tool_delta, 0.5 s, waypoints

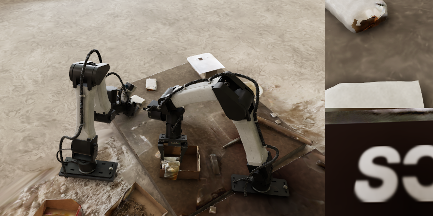R 38 868 630, -3 84 -54, 100 0 -7, 62. L -128 907 987, 58 40 71, 78 0 -63, 56. Camera 919, 0 69 72, 100 0 0

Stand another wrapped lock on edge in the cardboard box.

R493506436501518494501 L581517459507502502474
